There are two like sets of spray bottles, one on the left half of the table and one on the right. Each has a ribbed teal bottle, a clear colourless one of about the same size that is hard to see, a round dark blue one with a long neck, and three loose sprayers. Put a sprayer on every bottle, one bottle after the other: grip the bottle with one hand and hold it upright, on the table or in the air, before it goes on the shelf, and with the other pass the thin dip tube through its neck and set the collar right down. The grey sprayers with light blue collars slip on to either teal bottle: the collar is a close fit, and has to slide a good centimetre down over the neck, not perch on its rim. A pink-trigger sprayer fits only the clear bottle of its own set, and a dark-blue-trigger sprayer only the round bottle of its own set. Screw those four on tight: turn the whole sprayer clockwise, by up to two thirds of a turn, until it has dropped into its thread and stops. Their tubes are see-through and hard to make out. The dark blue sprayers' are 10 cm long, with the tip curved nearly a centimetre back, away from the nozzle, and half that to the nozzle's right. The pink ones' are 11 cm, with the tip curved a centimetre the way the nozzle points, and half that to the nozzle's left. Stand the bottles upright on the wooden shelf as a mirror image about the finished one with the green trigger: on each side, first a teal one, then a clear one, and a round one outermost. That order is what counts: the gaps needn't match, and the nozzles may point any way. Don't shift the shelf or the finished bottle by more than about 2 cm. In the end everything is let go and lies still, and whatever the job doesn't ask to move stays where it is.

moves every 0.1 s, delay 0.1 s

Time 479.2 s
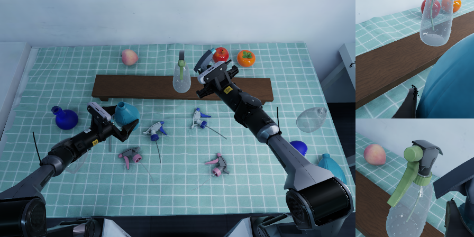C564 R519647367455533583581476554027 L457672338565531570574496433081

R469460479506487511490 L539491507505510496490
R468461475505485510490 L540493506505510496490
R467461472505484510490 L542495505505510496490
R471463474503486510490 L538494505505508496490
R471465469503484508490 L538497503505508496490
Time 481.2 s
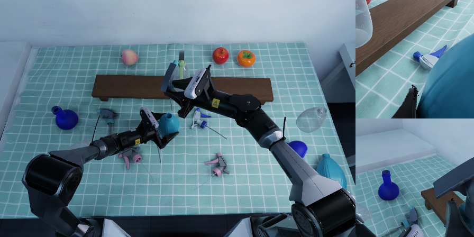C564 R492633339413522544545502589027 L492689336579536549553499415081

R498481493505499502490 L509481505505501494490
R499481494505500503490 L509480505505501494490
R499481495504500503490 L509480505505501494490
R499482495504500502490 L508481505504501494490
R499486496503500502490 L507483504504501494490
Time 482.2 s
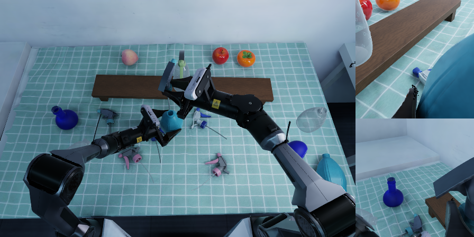C564 R491628337411518542543501590027 L495685338581530550553499415081

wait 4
R501504499
R502506498
R502512497
R502517496
R502523497
R502526498
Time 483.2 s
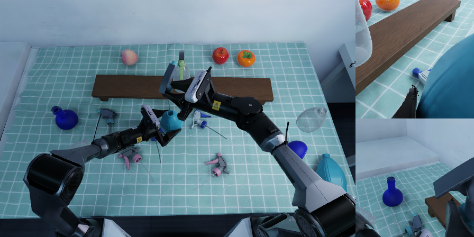C564 R491630336411518543543500590027 L495685338581530550552499415081

R501531499
R500535500
R499540500
R498543500
R498544500
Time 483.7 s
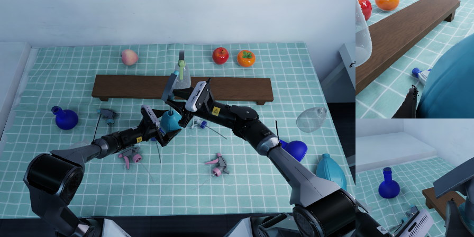C564 R492641336412518544545499589027 L495685337581530550552499415081

R499542499498498500490
R499538500494498501490
R499534500491498501490
R499527502486498501490
R501522504482499501490
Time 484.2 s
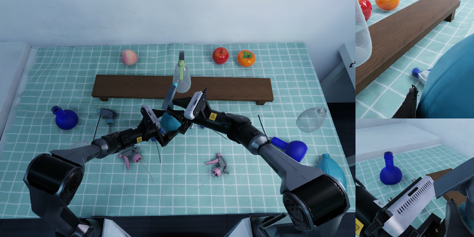C564 R491655337412520542544503590027 L495685337581530550552499415081

R501517504482499501490
R501512504484499501490
R501514504489499500490
R501517504492499500490
R501519504496499500490
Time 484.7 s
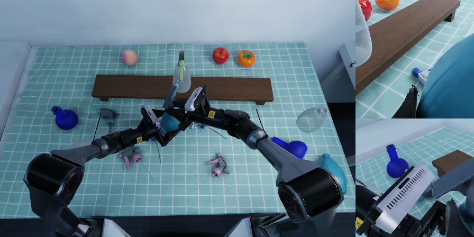C564 R491660338412527538544521587027 L495685337581530550552499415081

R500519503
R500516499
R502515497
R502514492
R502512487
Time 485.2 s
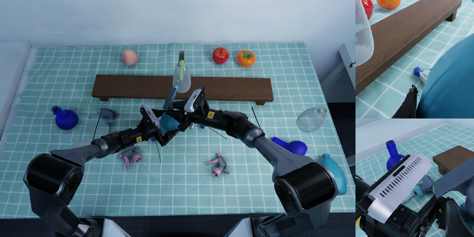C564 R491664339411527537543522587027 L494685338581530550553499415081

R501510483
R500507481
R497507484
R495506489
R490507494 L499499502
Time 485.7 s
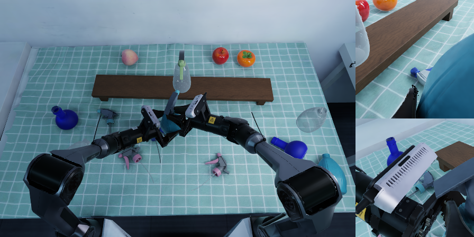C564 R492665335412527539545523586027 L495685337582530549551500414081

R486507497 L499500502
R488507497498497500490
R490508496498497500490
R500508493498496500490 L502500499
R509509492498496499490 L503500498
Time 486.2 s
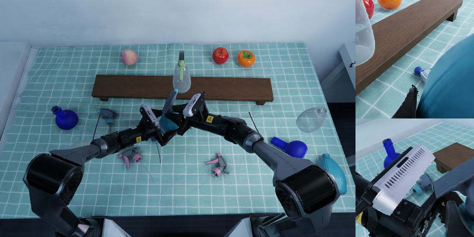C564 R490665337413527540546522586027 L494685338581530550553499415081

R514510492498497499490 L503500498
R516510492498497500490 L501500499
R511508493
R506508494500499499490 L498500502
R496508495502500499490 L496500504
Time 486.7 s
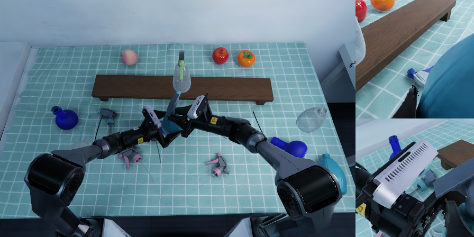C564 R493666335411527536543523587027 L496685336582530548551500414081

R488508495504500499490 L496499504
R485508497506501499490 L496500504
R483508496506500499490 L498500502
R490509494508498499490
R496510492509497499490 L503500498
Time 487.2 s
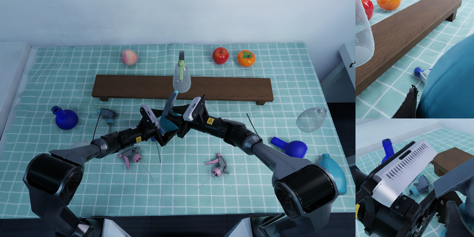C564 R490666336413524542546514588027 L494685338581530550553499415081

R505511491510497499490 L504500497
R510512492510497500490 L504500498
R509511493506497500490 L502500499
R506511498504498500490
R504511503
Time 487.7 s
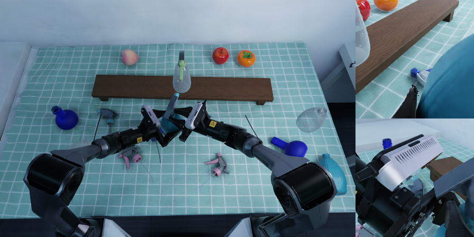C564 R492667335412518543544501590027 L495685337582530549552499414081

R504511503 L498501501
R501509503
R498509504
R495509505
R496509504
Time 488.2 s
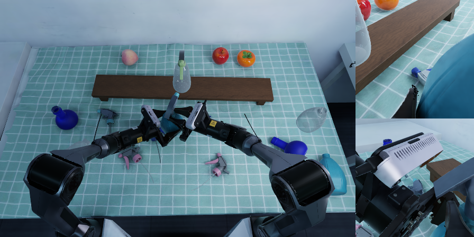C564 R492667336411517542543500590027 L495685338581530550552499415081

R499509500
R501509497 L502499498
R502509497 L502499498
R502509498 L502500498
R502509498 L502500498
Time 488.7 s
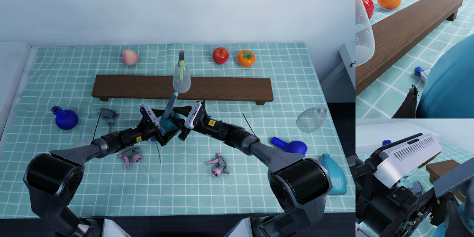C564 R491667336411517542543500590027 L494685338581530550553499415081

R502510498 L502500498
R502510498 L502499498
R502509498 L502499499
R501509497 L502500499
R501508498
R501507498
R500505499 L500497500
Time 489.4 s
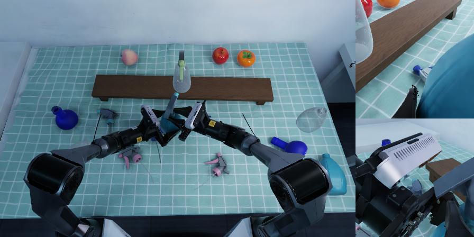C564 R491668336411517543544501590027 L494686338581531550553499415081

R500505499 L500497500
R500504499 L500497500
R500504499 L500497500
R500503500 L500497500
R500503500 L500497501
R500503500 L500497501
R500503500 L500498501
R500503500 L500498501
R500502500 L500498500
R500502500 L500498501
R500502500 L500498501
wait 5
R500500500
R500500500500500500528
R500500500500500500528
R499499500500500501522
R499491501502499502505 L498506500
R499489500502499503500 L498507500498499502490
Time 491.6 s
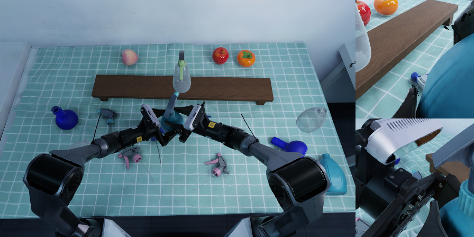C564 R492672336412521543544501590053 L495684337582528549552500414081

R498490500502499503500 L498507500498499502490
R498490500502499503500 L498507500
R498490500502499502500 L498507500
R498491500 L498506500
R504490497 L498506500
R510491495 L498505500
R523490491 L499505500
R533491488500502500500 L499503500
R540494497501506497540 L499502500
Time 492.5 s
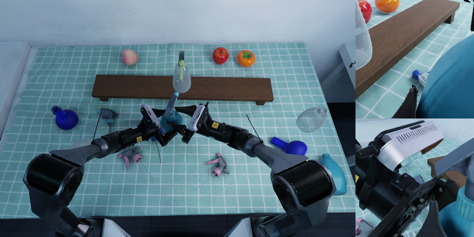C564 R495669334411518542543500590054 L495685338582529550552500415081

R542496507502510495540 L500502500
R540500520503513493532 L499501502500499500490
R539504528503515491513 L498500505500498500490
R534508529502515491500 L498499507
R535507530502516490500 L497499509501497500490
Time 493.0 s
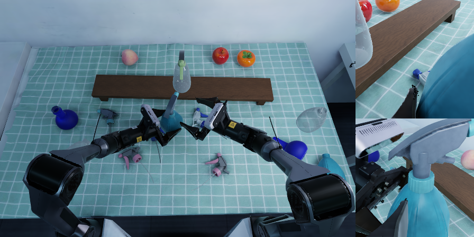C564 R510667339418522553553495584099 L495685338581530550552500415081

R537504532503517490500 L497497511501496500490
R538502532503517490500 L497497511501496500490
R540501531503517490500 L497497512501496500490
R543501529503517490500 L496496513502495500490
R543501528502516490500 L496495513502495500490
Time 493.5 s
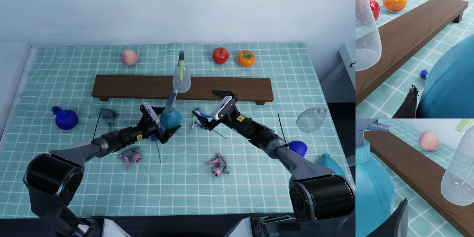C564 R522670349433530568567485573099 L494684340579530553555501417081

R544501526501517490500 L495495515502495500490
R546500524501517490500 L494494516502494500490
R546500522501517490500 L494493516502494500490
R548500520500517490500 L493493516502494500490
R549500519499516490500 L493493516502494499490
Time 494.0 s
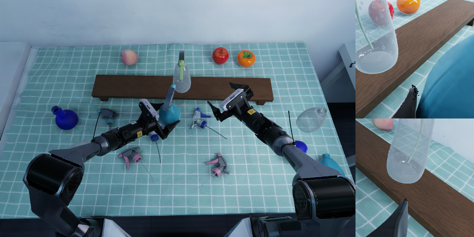C564 R538671359452536580577474558099 L492683345576530558560503420081

R549500517499516491500 L493492516502494499490
R551500514498516491500 L491491517502493499490
R551501511498517490500 L490491517501492500490
R551501510497517490500 L489491517501492500490
R552500507496516490500 L489490517502492500490
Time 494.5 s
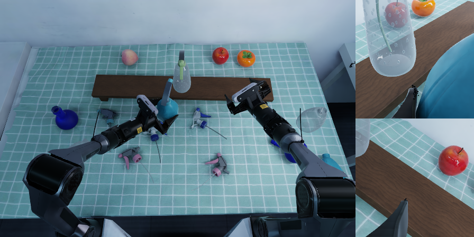C564 R556672365473542587583465543099 L490682350571530564566504425081

R553499505495516491500 L489487516503493499490
R553500503495516492500 L489486516503493499490
R553501499494516492500 L489485516502493499490
R552501496494516491500 L489485516502493499490
R552501495493516492500 L489485515502493499490
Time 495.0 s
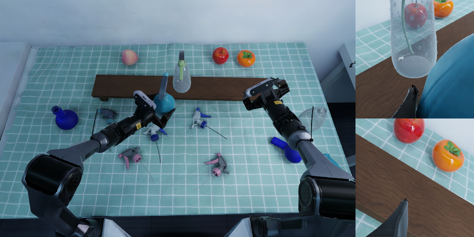C564 R575673366495549587586457529099 L487680354565529570572505431081

R552501492492515492500 L488486515502492499490
R552501489492516494500 L488486516502492499490
R551501487491515494500 L488486516502492498490
R550501483491515494500 L489486516502493498490
R549501481490515495500 L488486515502493498490
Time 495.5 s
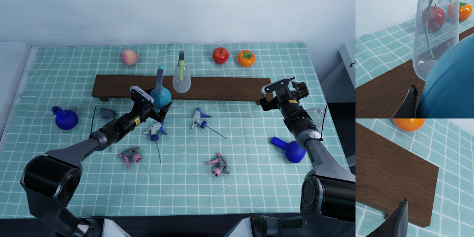C564 R594675364516557581585451517099 L483677359559529575578506437081

R548502479489514495500 L488486515502493499490
R546502476488514497500 L489487516502493499490
R543503473487514498500 L489487517502493499490
R541504472487513498500 L490487517502493498490
R539505469487513499500 L490489518501493498490
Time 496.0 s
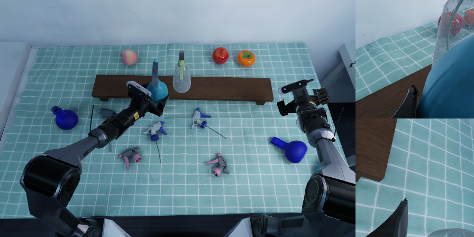C564 R611676356533566567585448509099 L480674364553528580583506444081

R537505466487513500500 L490491518501493498490
R534505466487513501500 L491494518500493499490
R531505463486512502500 L491496518500493499490
R529505461486512503500 L491497518499493499490
R526506462486511504500 L492496517499494498490
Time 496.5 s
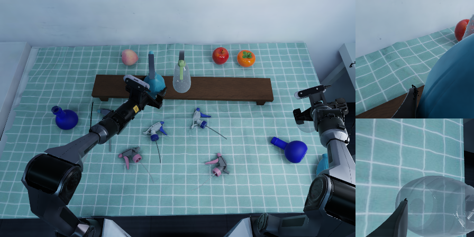C564 R625679344543576549586449505099 L477672370546527585587505451081

R522506459486511505500 L493498518499495498490
R520506457485511507500 L494499519500495498490
R517507459486509507500 L495499518500495498490
R513507458486509508500 L495500518499495498490
R510508456485509510500 L495500519499495498490
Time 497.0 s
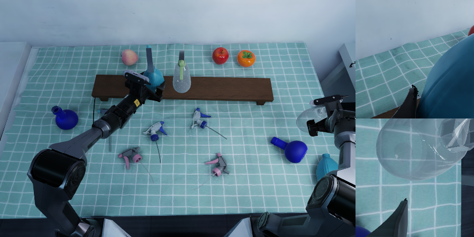C564 R634681329543586528589455502099 L476672376541528587590503456081

R508507460487508509500 L496499517499495499490
R505508457486508511500 L496500516500496499490
R502510456486508513500 L496500515500496499490
R500509460487507512500 L498500513500497498490
R497508464489506512500 L498500511500497499490
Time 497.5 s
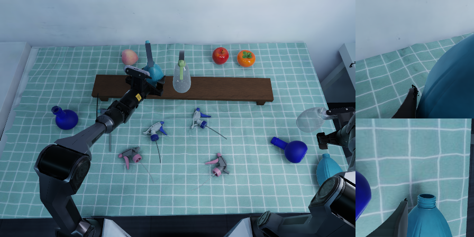C564 R638683314535593509594465499099 L475673382537528588592501461081

R496507469491506512500 L498499510
R495506472492505511500 L498499508
R495506476493504510500 L499499507500499499490
R495505480494503508500 L499499506
R495504483494503507500 L499499507
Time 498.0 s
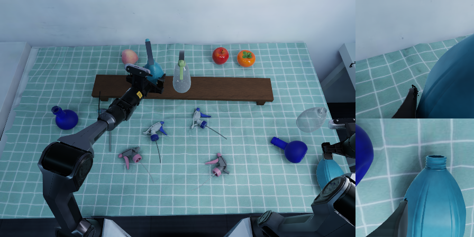C564 R638685304524597498597476496099 L475674384536529589593501462081

R495504485495503507500 L499499507500498499490
R494504486495503507500 L498499507
R494503486496502507500 L498499507
R494503487496502507500 L499499507
R495502488497502506500 L499498506
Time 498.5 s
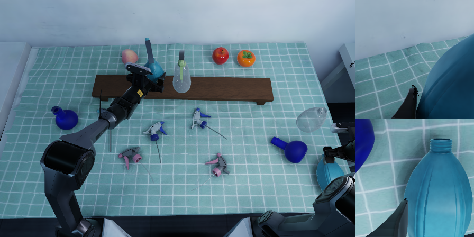C564 R638685299519598493598481494099 L475674386535530589593500464081

R495502492497502504500 L499498504
R496502494498501503500 L499498503
R496501495498501503500 L498497503
R495502496498501503500 L498497503
R496502495498501503500 L499497503
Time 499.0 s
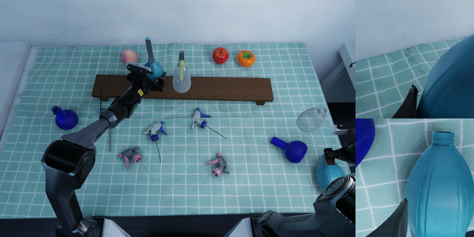C564 R638686298517598492598482493099 L475674387535529589593500464081

R496501495498501503500 L499498502
R496501496498501503500
R498501498
hold
hold
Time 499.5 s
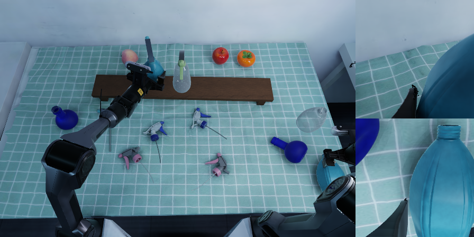C564 R637686297515598490599485493099 L475674387535529589593500464081

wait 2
L499505500
L499511500500499499490
L499516500
L499517500
L499516499
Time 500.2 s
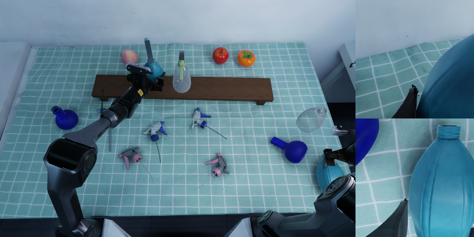C564 R637686297514598490599485493099 L474677388533529590594499465081

L500512498
L500509498
L500509498
L500509498
L500509498
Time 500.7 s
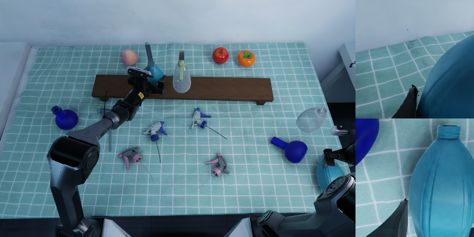C564 R637686297514598490599485493099 L474681388533529590594499465081

L500508498
L500507499
L500505499
L500504498
L500504498
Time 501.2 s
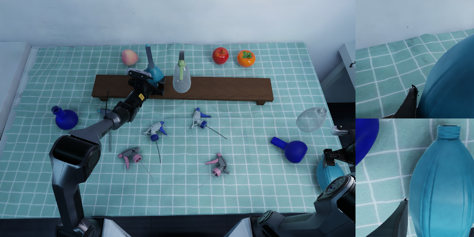C564 R637686297514598490599485493099 L474683388534529590594499465081

L500504498
L500504498
L500504498
L500503498
L500504498
